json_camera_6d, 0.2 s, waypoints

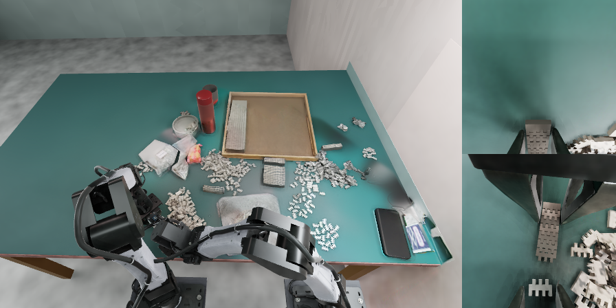R -212 279 800, -52 14 84, 59 -65 47, 25. L -268 238 837, 18 69 70, 68 -60 42, 20. Camera 809, -3 -62 -78
{"right": {"position": [-0.212, 0.279, 0.800], "rotation": [-0.613, -0.746, -0.260, 0.592, -0.652, 0.474], "gripper": 0.025}, "left": {"position": [-0.268, 0.238, 0.837], "rotation": [-0.713, -0.395, 0.579, 0.677, -0.603, 0.423], "gripper": 0.020}}

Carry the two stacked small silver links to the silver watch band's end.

{"right": {"position": [-0.211, 0.280, 0.801], "rotation": [-0.608, -0.753, -0.251, 0.599, -0.643, 0.477], "gripper": 0.034}, "left": {"position": [-0.270, 0.240, 0.835], "rotation": [-0.717, -0.397, 0.573, 0.677, -0.592, 0.437], "gripper": 0.016}}
